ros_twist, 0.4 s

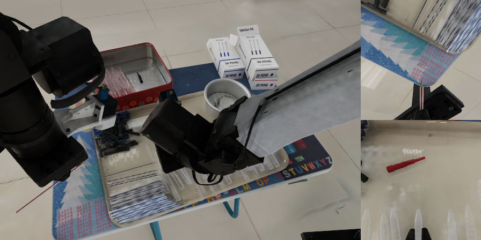R 239 20 17, 60 22 -77, 34 -94 -1, 9. L 119 197 131, 0 1 -100, -71 -70 0, 2. Camera -72 42 491, 63 -7 -78, -7 -100 4

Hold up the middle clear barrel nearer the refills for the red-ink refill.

right_twist: {linear: {x: 0.007, y: 0.009, z: 0.080}, angular: {x: 0.09, y: 0.00, z: -0.03}}
right_gripper: {position: 0.000}
left_twist: {linear: {x: 0.000, y: 0.000, z: 0.000}, angular: {x: 0.00, y: 0.00, z: 0.00}}
left_gripper: {position: 0.000}
